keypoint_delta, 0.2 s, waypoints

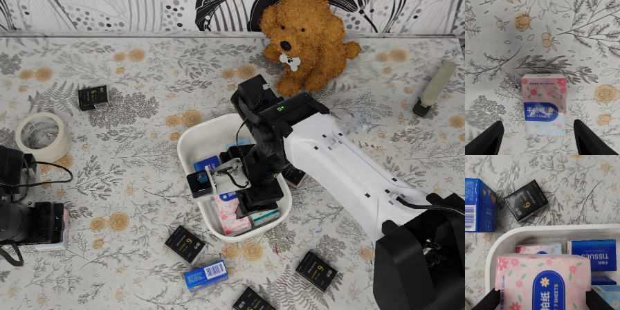R -4 712 269, -41 90 -14, -35 -2 94, 66. L -352 749 226, -6 97 22, 100 5 8, 72. Camera 808, -1 90 44, 100 1 0

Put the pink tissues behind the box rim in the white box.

R495503497494494503501499477 L499505498514496504505504503
